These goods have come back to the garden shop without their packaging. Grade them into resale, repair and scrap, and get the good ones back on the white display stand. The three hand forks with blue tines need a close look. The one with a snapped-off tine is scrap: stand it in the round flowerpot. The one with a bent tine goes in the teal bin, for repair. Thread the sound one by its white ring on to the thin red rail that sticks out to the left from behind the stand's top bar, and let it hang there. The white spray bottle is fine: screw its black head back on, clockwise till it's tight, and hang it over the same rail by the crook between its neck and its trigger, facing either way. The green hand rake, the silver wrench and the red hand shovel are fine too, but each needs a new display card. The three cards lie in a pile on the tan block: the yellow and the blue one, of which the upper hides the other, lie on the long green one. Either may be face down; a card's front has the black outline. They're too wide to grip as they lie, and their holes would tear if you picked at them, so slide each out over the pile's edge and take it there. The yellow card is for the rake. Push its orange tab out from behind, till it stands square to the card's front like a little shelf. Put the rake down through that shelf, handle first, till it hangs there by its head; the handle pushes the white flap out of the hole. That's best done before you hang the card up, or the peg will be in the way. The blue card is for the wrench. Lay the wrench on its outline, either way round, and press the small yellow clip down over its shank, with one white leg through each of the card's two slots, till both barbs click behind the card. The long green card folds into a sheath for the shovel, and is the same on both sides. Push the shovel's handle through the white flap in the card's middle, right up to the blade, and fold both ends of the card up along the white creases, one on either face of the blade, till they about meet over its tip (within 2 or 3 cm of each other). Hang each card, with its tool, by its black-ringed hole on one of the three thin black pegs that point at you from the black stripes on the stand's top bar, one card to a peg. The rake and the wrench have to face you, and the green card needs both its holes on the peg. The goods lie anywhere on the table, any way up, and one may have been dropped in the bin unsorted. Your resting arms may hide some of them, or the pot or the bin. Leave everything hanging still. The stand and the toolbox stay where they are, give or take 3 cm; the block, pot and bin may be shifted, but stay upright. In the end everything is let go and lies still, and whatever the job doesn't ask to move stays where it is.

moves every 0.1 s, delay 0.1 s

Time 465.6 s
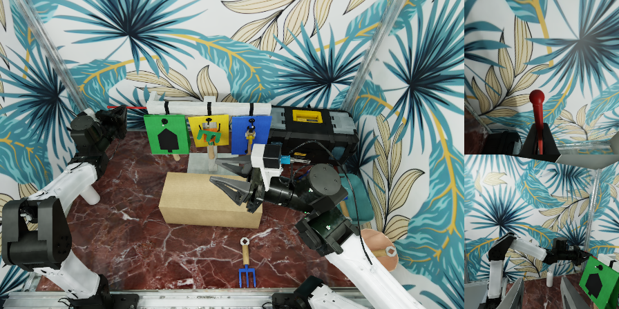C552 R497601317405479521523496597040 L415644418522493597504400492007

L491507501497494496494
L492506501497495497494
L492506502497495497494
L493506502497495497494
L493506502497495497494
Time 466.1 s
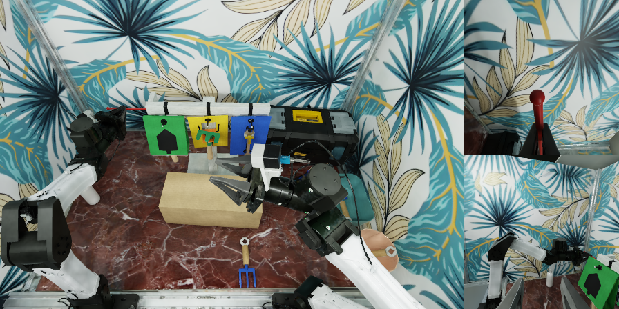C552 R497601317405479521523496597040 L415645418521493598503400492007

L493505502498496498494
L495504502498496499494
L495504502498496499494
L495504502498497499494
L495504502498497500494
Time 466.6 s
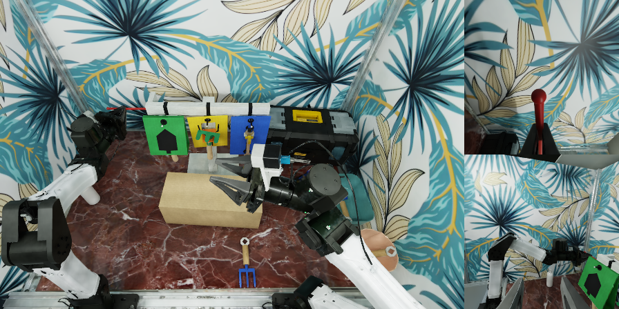C552 R497601317405479521523496597040 L415645418520493598501400493007

L495504501
L495504501
L495504501
L496504501
L496504501
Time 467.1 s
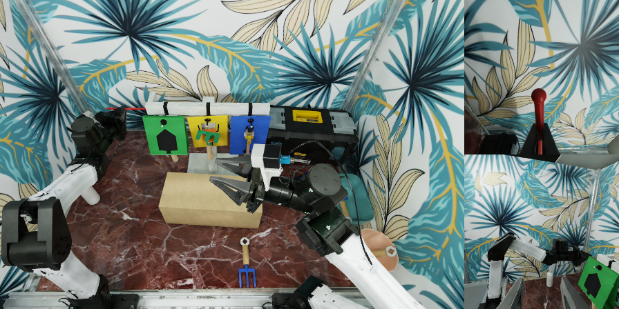C552 R497601317405479521523496597040 L415645418519493598501400493007

L496504501
L496504501
L497504501
L498504501
L498503501
L498503501
L499503501
L499503501
L499503501
L499503501
L499503501
L499503501
L499503501
L499503501499500500526
L499503501499500500526
L500504501499501499519
L504514500496504498500
L504514500496504498500
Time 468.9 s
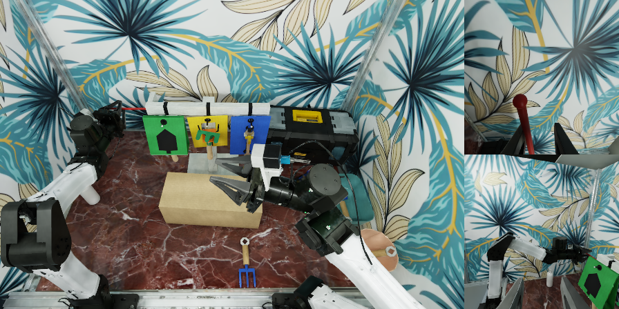C552 R497601317405479521523496597040 L413642418515491598503401490031

L504514500496503498500
L504514500496503498500
L503514500497503498500
L503513500497503499500
L503513501497502499500
L503512501496501499500
L502511501497501499500
L502510501
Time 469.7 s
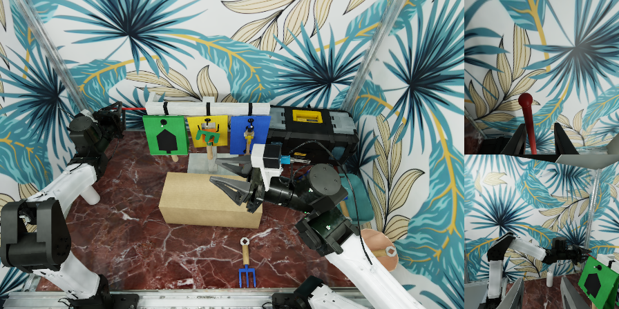C552 R497601317405479521523496597040 L413643418517491598502400491031

L502509502
L501506502
L501505502
L501505502
L501504502
L501503501
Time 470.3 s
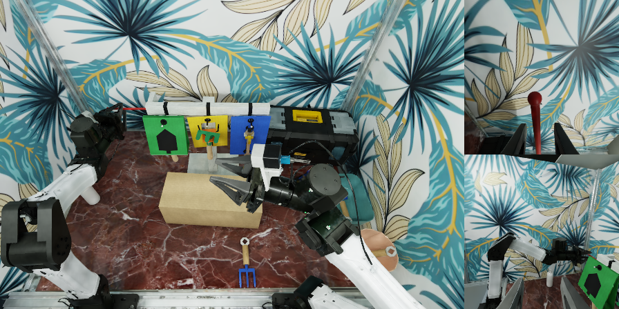C552 R497601317405479521523496597040 L413645418517493598501400492031

hold
hold
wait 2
L497499488
L495499476
L493500464501500505500
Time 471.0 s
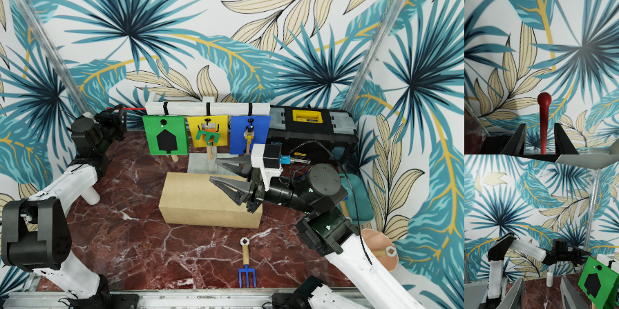C552 R497601317405479521523496597040 L413647417517495598501400494031

L489493457503501509500
L481497456505502520509
L478500456506503531509
L476508456508505540514
L478511457510506546509
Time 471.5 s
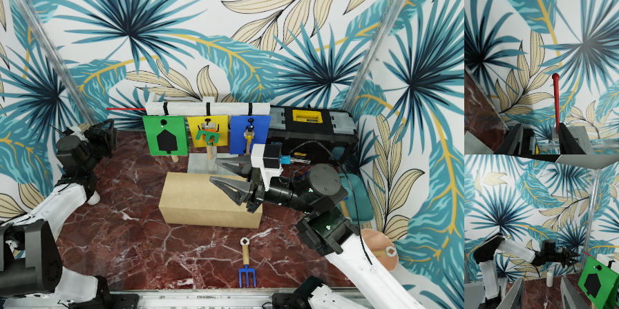C552 R497601317405479521523496597040 L406652402518498598517402495042

L477518459511506550514
L476520460512506552510
L471522460513505553515
L467522459514504553510
L469518461514503547512
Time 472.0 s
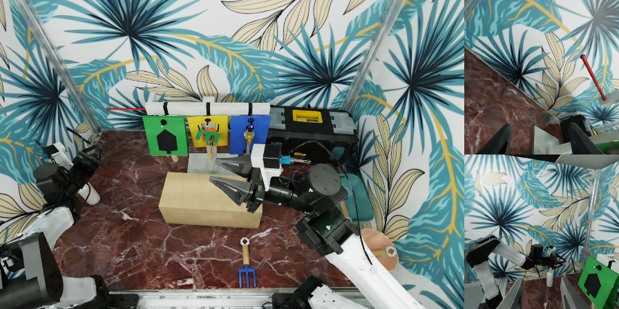C552 R497601317405479521523496597040 L391669386521506598564424491065

L472515463513502543507
L477510467511502536505
L479511470508501531500
L482511472506500526500
L485511473505500523500
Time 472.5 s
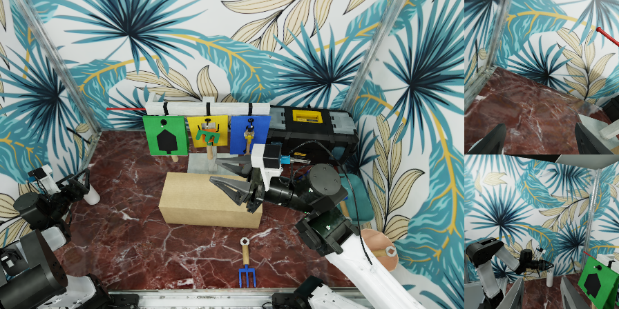C552 R497601317405479521523496597040 L376680372515508599589456490075

L484517471503500522500
L482521468501500523500
L483528470499502523500
L486531473497504523500
L492536485496510522500
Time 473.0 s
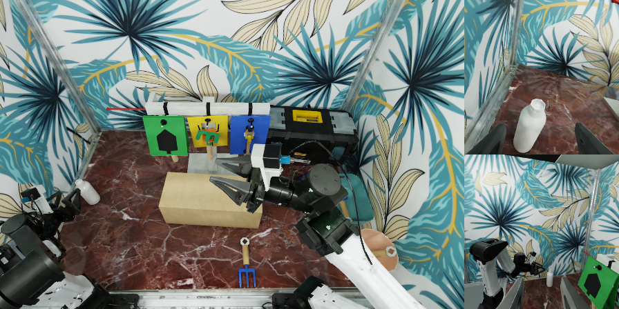C552 R497601317405479521523496597040 L366691360509513599597475494075

L496540493495513521500
L501542504495517520500
L502541511496519519500
L503531511498517516500
L507523509499515513500
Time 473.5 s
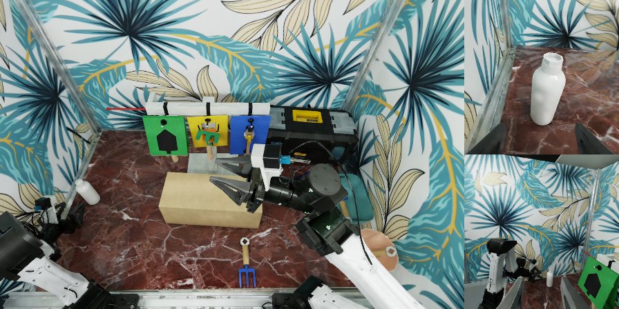C552 R497601317405479521523496597040 L363709359519525595598491482075

L508511504500511509500
L507503502501507506500
L505500500501505503500
L504499500501504501500
L504499500501503500500
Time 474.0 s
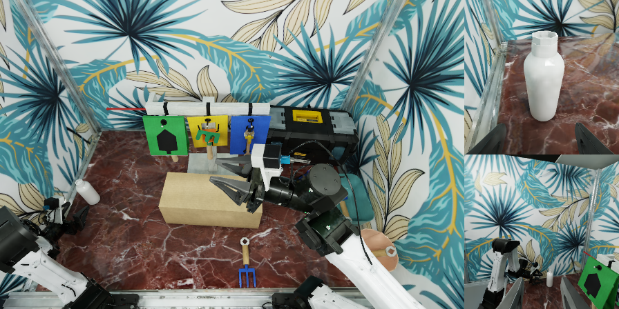C552 R497601317405479521523496597040 L364714360525528593597500474075

L504498501501503500500
L503498501
L502499501
hold
hold
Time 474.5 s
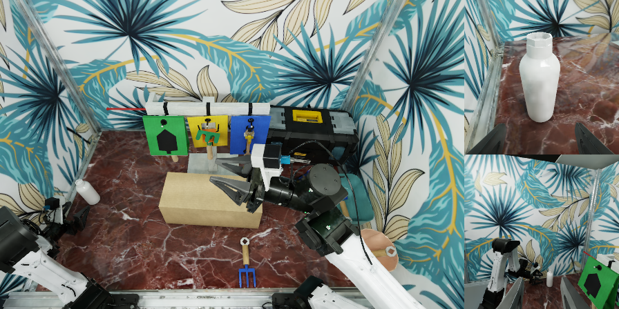C552 R497601317405479521523496597040 L365714360527527592596500472075

hold
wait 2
L501502510500505500500
L502504520500510500500
L502504518500509500500
L505505515500506500500
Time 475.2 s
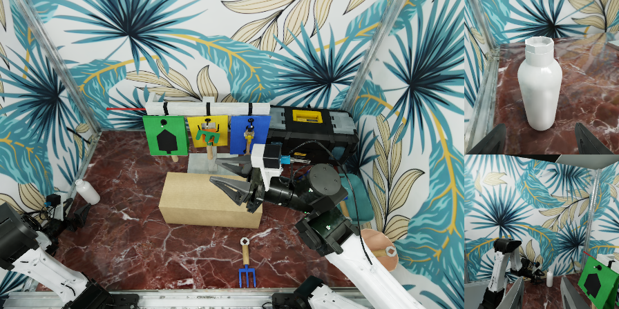C552 R497601317405479521523496597040 L365714365533527591594502466075

L508507512499504499500
L506506514499503499500
L503503514
L500502511
L499502510
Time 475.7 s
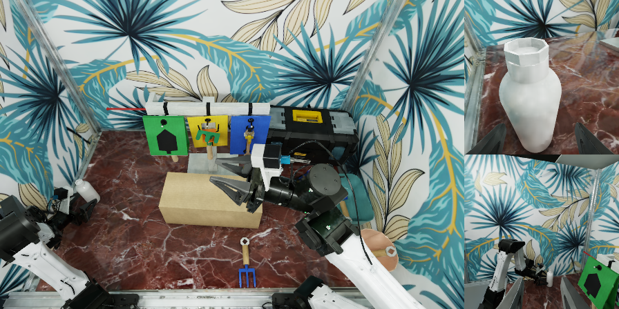C552 R497601317405479521523496597040 L369716370540527588591501458075

L497503509
L497502510500497501500
L496502510500497501500
L495502510500496501500
L494501507500496501500
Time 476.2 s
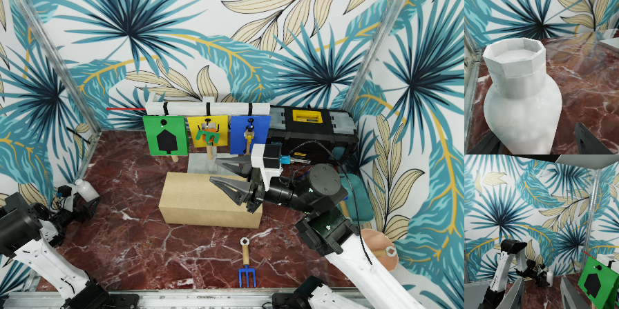C552 R497601317405479521523496597040 L371717373541527587590500457075

L494500504500496501500
L493500503500496501500
L494500502500496501500
L494500502500497501500
L494501502499497501500
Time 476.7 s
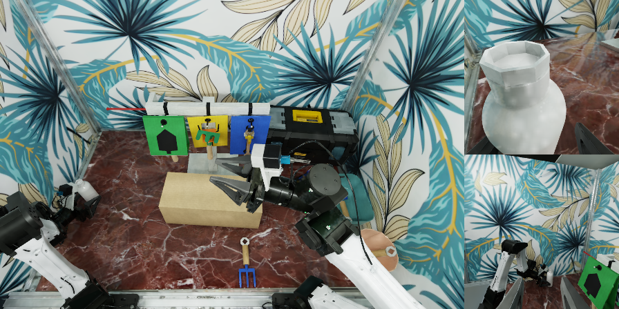C552 R497601317405479521523496597040 L371717374541526587591501458075

L495501501
L496501501
hold
hold
hold
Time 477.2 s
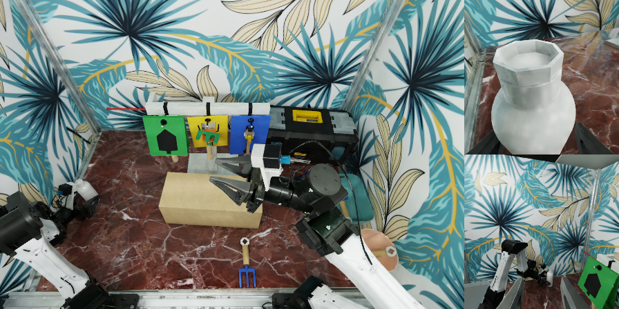C552 R497601317405479521523496597040 L369717375538527588592501460075

L501500500500500499460
L501500500500500499460
L501500499500500499460
L501500499500500500460
L501500499500500500460
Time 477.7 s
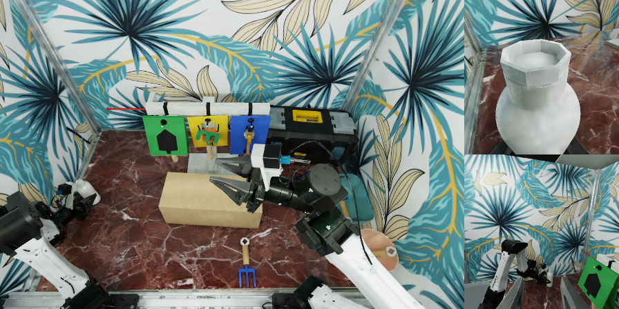C552 R497601317405479521523496597040 L369717375538527588592501460044

L501500500500500500460
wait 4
L501487499
L502474499499499499490
L504469498495495496490
L506468497492492492490
L510484494483484484490
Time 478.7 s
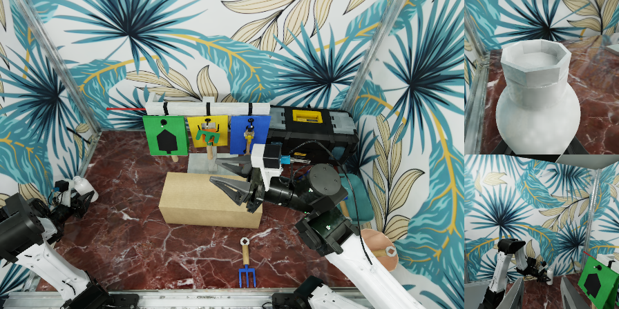C552 R497601317405479521523496597040 L369710375536528589593500462044

L513501491475478476490
L514510488470472472490
L512513487468469470490
L509514485467467470490
L508516483467466470490
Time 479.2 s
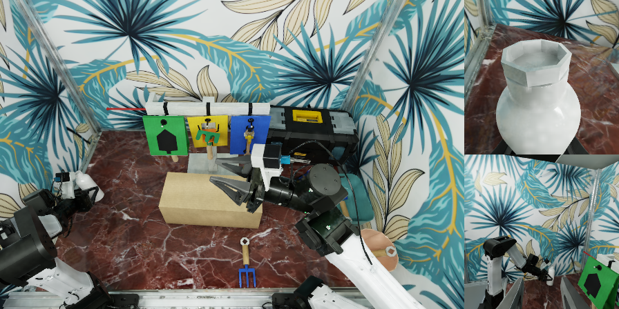C552 R497601317405479521523496597040 L376708372524544586594469490044

L508515483466465470490
L508511484467465471490
L508507485468465472490
L509507482468465472490
L511507480467465472490
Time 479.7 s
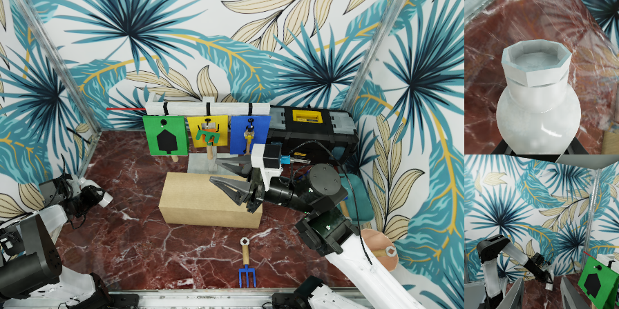C552 R497601317405479521523496597040 L383714367515569571573444540044

L513508479467466471490
L515511478465466471490
L517513475464466470490
L518513475466469472490
L517511476469471475490
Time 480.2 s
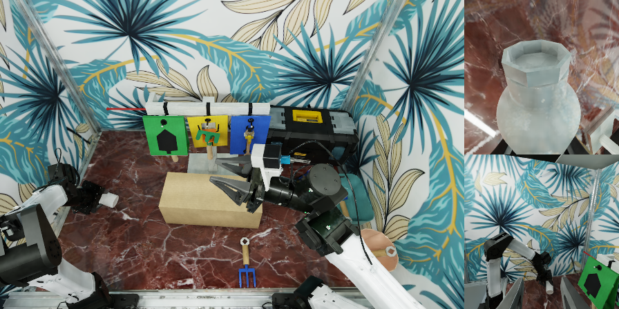C552 R497601317405479521523496597040 L389716363519586548530448580044

L514516479477479482490
L511520483483486487490
L509521488490492492490
L507522491493496495490
L506515492496498496490
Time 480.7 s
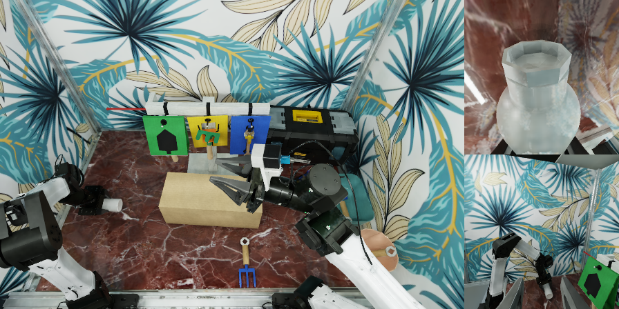C552 R497601317405479521523496597040 L392722358525591534503464593044

L505508495498499497490
L504503496
L504502495
L504502494497500498490
L505502493497500498490
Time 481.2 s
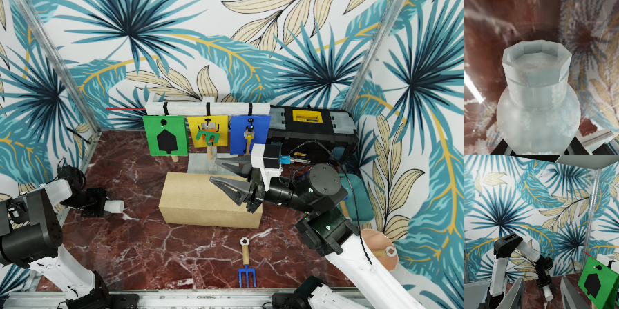C552 R497601317405479521523496597040 L392725359525591534502464593044

L504502493497500498490
L504502493497500498490
L503502493497500498490
L503502494497500499490
L502502495
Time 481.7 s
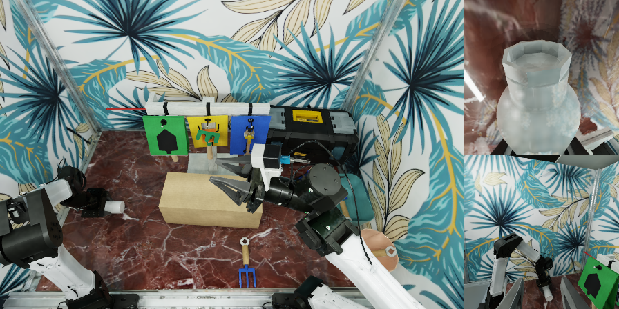C552 R497601317405479521523496597040 L393725358527590533501465594044

L501501496
L500501496
L500501497
L500501498
L500501498
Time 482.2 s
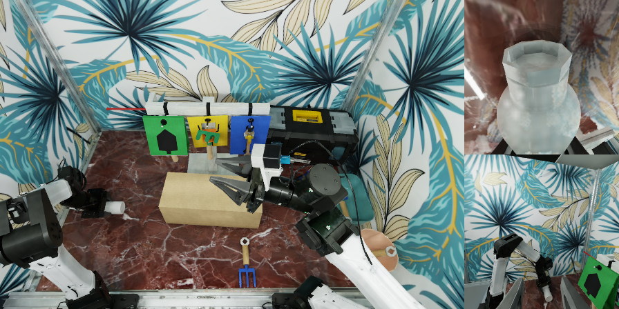C552 R497601317405479521523496597040 L394725357528590533501466594044

L500501498
L500501498
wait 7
L500501499499500500533
L500501499499500500533
L500501499500500500529
L498497507503500500500
L497496510505500501500
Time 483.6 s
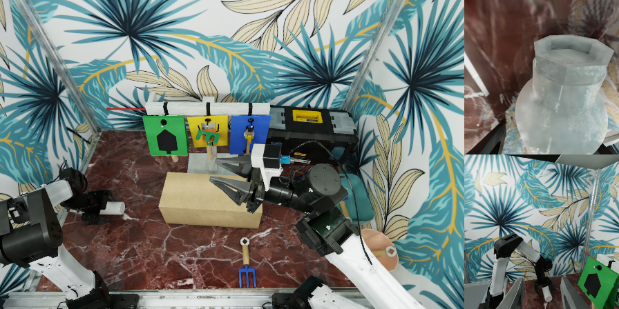C552 R497601317405479521523496597040 L395726354528592528500471596075

L497496510505500501500
L497496510505500501500
L497496510505500501500
L497497508504500501500
L497497508504500501500
L497497508503500501500
L498497508503500501500
L498497508503500501500
L497497507503500501500
L498498504
hold
L501499499
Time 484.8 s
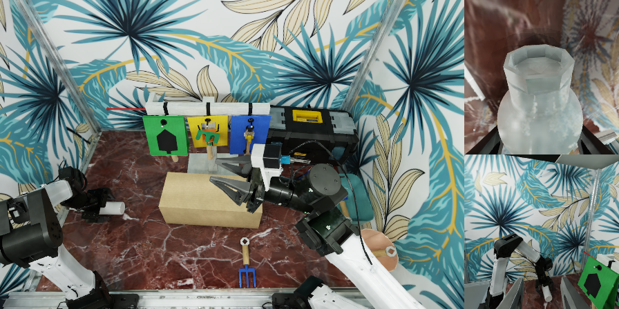C552 R497601317405479521523496597040 L393726357526591532501467594075

L501499499
L501499498
L501500498
L502500497
L502500497
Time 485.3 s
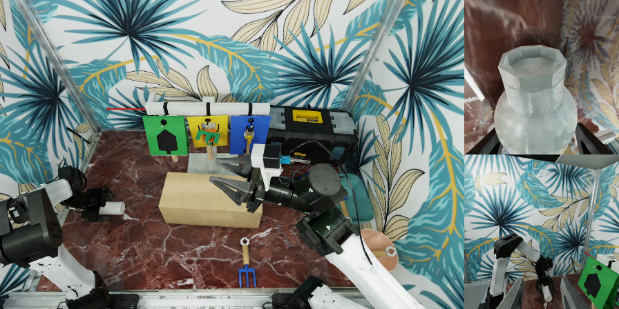C552 R497601317405479521523496597040 L393725357526591532501466594075

L501500498
hold
hold
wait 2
R505508506494503498500 L497488497
R509515513489506496500 L494477494
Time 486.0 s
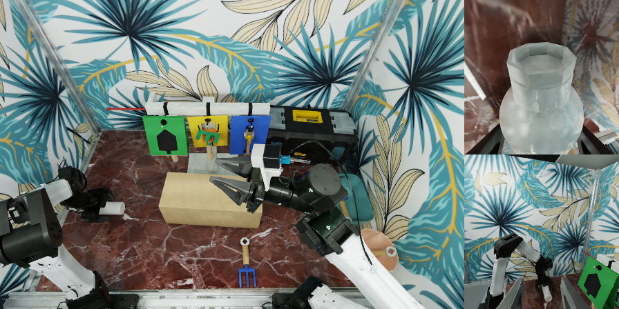C552 R497601317405479521523496597040 L394725356527591531501468595075

R519530524480511494500 L494471493
R526542531472516492500 L494469493501500502500
R533556537464520491500 L497473492
R535565539458522491500 L499478491498501503500
R537572541455523492500 L499481491497500504500
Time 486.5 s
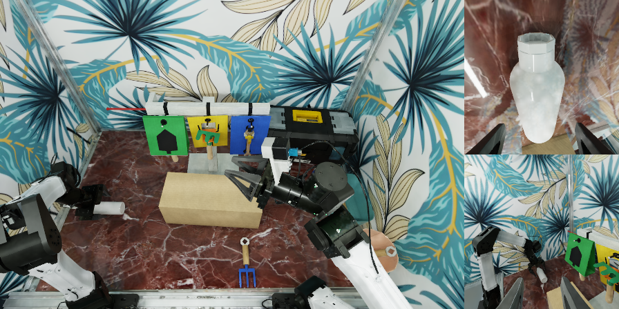C552 R505610326409493542540516590040 L393717355527591531500468595075

R538575541453524493500 L499481492497500505500
R539575540453525493500 L500482493496500506500
R539574539453525494500 L501482493495499507500
R540572538453525494500 L503487498491497510500
R542567536455526495500 L504491502487495513500
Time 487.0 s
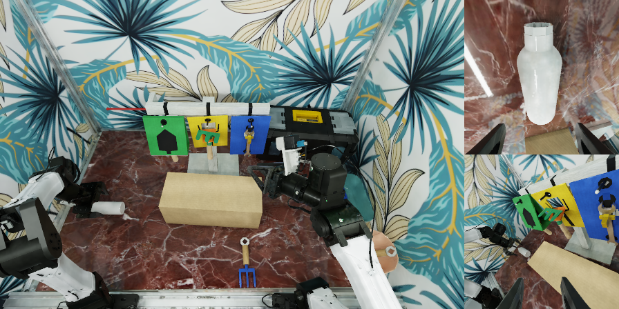C552 R520633343428530563567552552040 L394712354524594526502473596075

R544564532457526496500 L504491505488493516500
R545563529458526496500 L502494505489492517500
R546562528459526496500 L499502497489493515500
R547564527459527496500 L497507495489495513500
R549564525460527496500 L495514493489497510500
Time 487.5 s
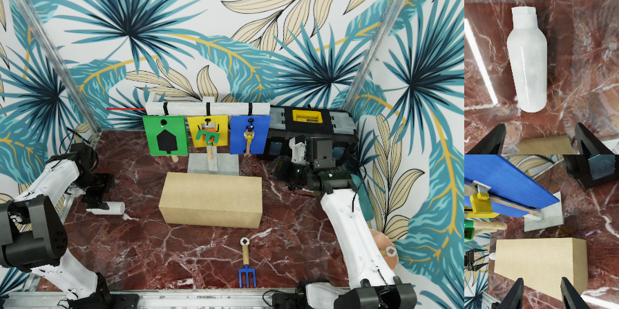C552 R536658361453569555579561492040 L398708357509598517504482598075

R550563525460528497500 L493518494489498507500
R549561526463528497500 L493513495492498505500
R547560526464528497500 L493507496495499504500
R540554521469525498500 L494501497498499504500
R535547516473523498500 L494500497499499504500
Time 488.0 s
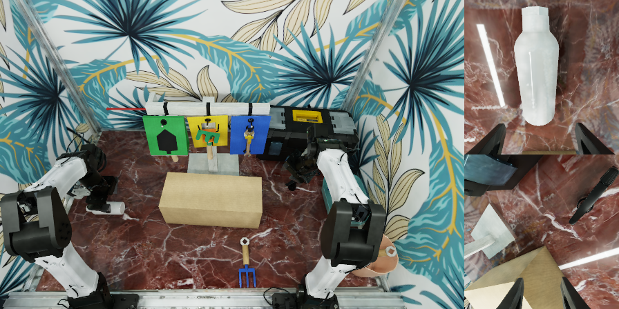C552 R554684377471591529569541441040 L397713356504600508503492600075

R526535507479518498500 L495500498499499503500
R520526503484514498500 L495500498499499503500
R514519499487510499500 L496500498499499503500
R511516498489508499500 L497500498
R511516498490507499500 L498500498
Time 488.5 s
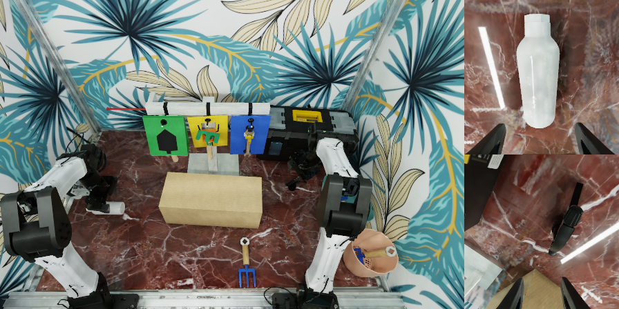C552 R563696385477596515557526422040 L396713355502600508502492600075

R510516497490507499500
R510516497490506500500
R510516497490506500500
R508512495492504500500
R505508493493503500500
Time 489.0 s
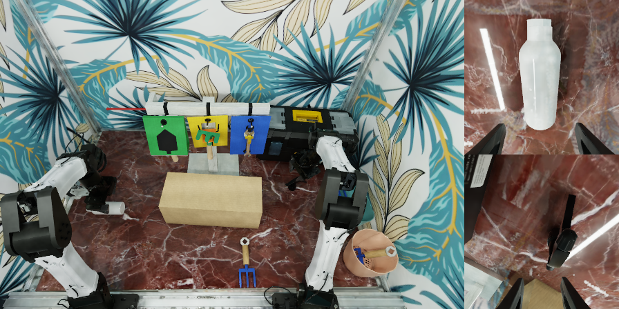C552 R566701387478597511552521417040 L396713355501600507502493600075

R503505492495502500500
R503504493495502500500
R503505493495501500500
R502504492495501500500
R502504493496501500500
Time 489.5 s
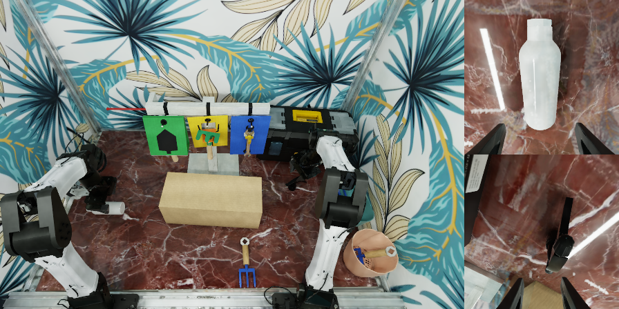C552 R566701387478597510550520416040 L396713355501600507502493600075

R502503495497501500500
R501502497
R500502499
hold
hold
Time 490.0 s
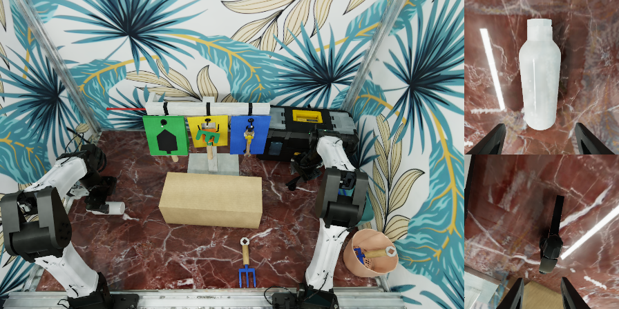C552 R567703385478597507549517415040 L396713355501600507502493600075

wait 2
L501511500
L501520500
L501519501
L500520505
L500521508
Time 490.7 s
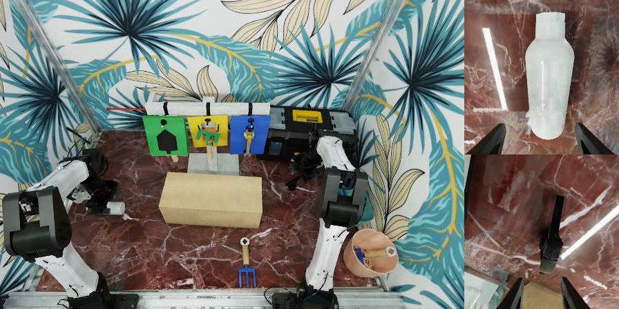C552 R567703386478597507549517415040 L396717353501600506502494600075

L500523507
L500522507
L499518507
L499516507
L499514506
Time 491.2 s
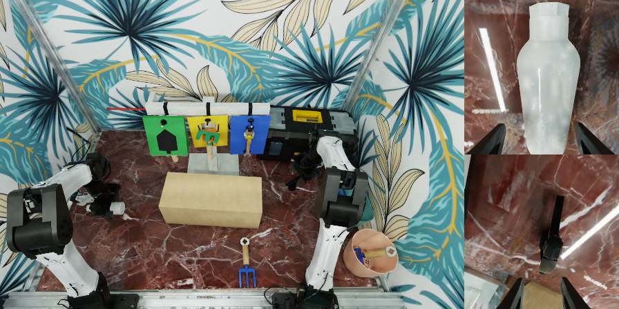C552 R567703386478597507549517415040 L396722354501600507503493600075

L499515505
L500515504
L500515503
L500512503
L499509504
